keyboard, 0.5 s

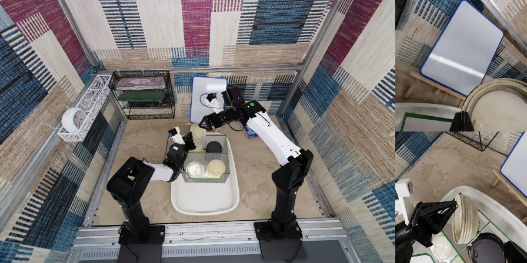R 37 584 548, -65 68 35, 67 30 68, 92. L -53 694 566, 30 2 95, 77 -59 -24, 3. Camera 891, -2 77 64, 100 2 0

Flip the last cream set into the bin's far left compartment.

R> a10 f9 w5 L> r25 i4 l3 x3
